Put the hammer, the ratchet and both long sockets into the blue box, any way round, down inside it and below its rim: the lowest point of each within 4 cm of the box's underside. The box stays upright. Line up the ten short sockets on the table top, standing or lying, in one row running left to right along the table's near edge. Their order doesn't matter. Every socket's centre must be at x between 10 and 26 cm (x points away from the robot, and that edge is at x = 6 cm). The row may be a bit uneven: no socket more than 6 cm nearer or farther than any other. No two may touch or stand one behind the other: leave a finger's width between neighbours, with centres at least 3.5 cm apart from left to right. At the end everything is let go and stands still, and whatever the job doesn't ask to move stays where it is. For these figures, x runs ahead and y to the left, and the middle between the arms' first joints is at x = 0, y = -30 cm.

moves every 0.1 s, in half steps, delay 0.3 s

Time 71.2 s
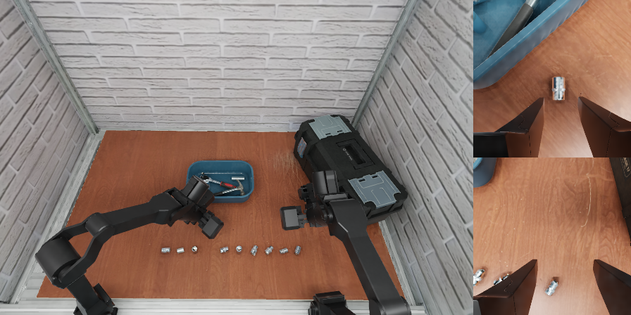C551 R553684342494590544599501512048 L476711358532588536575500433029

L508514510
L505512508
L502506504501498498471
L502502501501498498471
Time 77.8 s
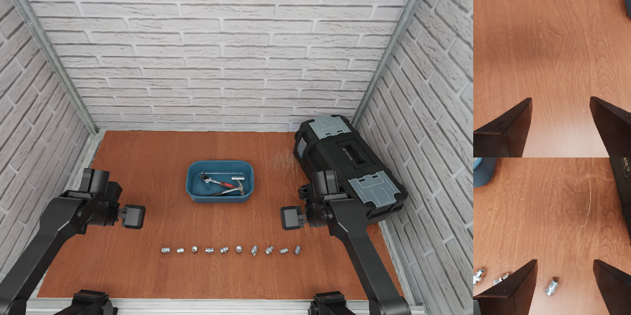C551 R553684342494590544599501512048 L416685345504590543599500489050

hold
hold
hold
hold
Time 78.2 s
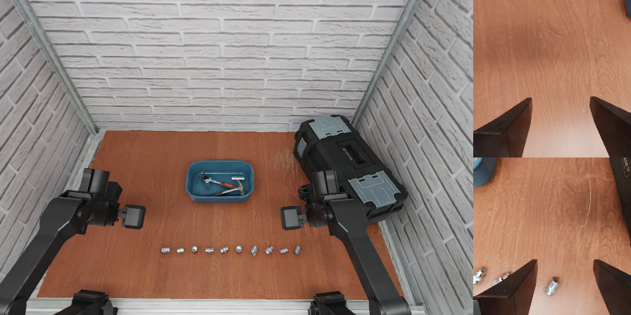C551 R553684342494590544599501512048 L416685345504590543599500489050

done
